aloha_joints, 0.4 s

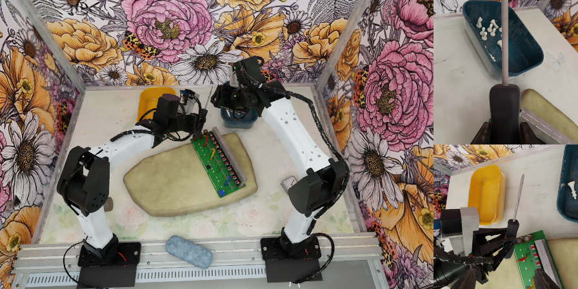R joints 23 102 109 -54 -15 32, 418 -77 289, 50 49 -71, 10 -85 -51, 56. L joints -30 109 78 -4 18 -13, 442 -6 160, 52 -65 -55, -56 -75 36, 26. Camera -113 -39 919, 50 -3 -86, -3 -100 1
[-0.521, 1.901, 1.361, -0.075, 0.306, -0.222, 0.28, 0.406, 1.783, 1.906, -0.943, -0.259, 0.556, 0.60]

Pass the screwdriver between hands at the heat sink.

[-0.542, 1.857, 1.341, 0.007, 0.329, -0.242, 0.00, 0.406, 1.783, 1.906, -0.943, -0.259, 0.556, 0.60]
